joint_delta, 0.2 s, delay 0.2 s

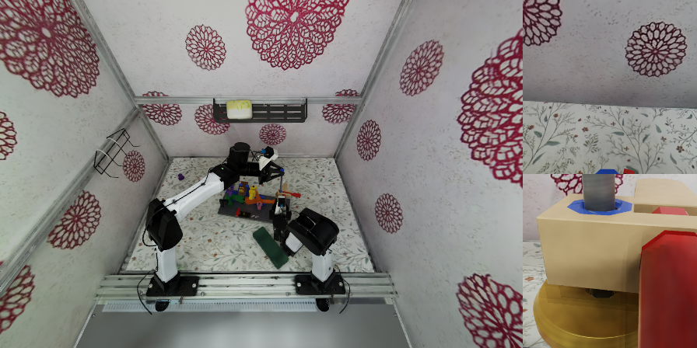R joints 42 108 19 82 46 4, 347 -156 113, 100 -7 -7, -7 -100 2, 28. L joints -39 112 105 -9 44 12, 352 -144 332, 7 -97 -22, -100 -7 -1, 15. Camera -118 -61 887, 64 -1 -77, -1 -100 0

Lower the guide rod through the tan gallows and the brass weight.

R499500502502498500497 L504507485517520506497
